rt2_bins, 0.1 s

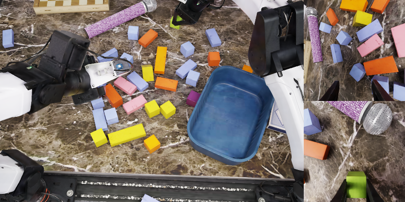R 530 -26 36, 19 47 -86, 93 -36 1, 28. L 266 177 88, 61 -23 -76, -79 -32 -53, 49. Camera -147 20 702, 50 3 -87, 5 -100 0

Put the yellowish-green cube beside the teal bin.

0 128 128 128 128 128 128 211 128 128 128 128 128 128 122
